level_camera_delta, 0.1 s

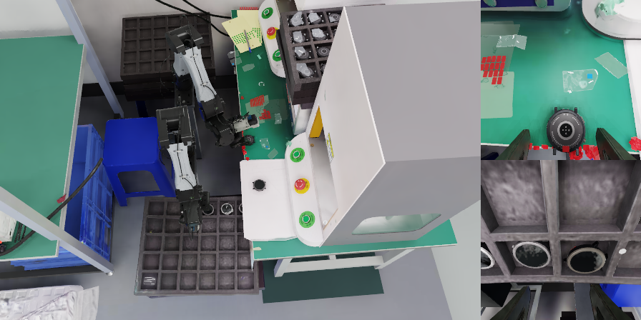R -158 1406 508, 5 98 20, -100 5 1, 60. L 30 1315 756, 69 72 11, 13 2 -99, 66. Camera 1353, 0 90 44, 100 0 0

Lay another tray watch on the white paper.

R517497492505529498500 L500500500500500500501
